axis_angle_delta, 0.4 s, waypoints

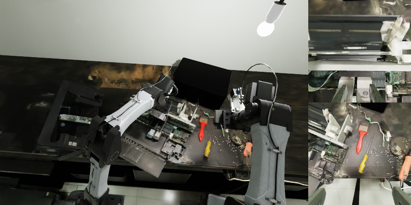R 270 -269 306, 47 2 -89, 0 -100 -2, 92. L 425 -22 178, 45 -20 -87, -40 -92 1, 31. Camera -88 11 827, 64 2 -77, 6 -100 3

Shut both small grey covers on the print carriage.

left position: -3.2 1.9 -3.6; rotation: 0.72 0.53 -0.44 0.7; gripper: 3.0
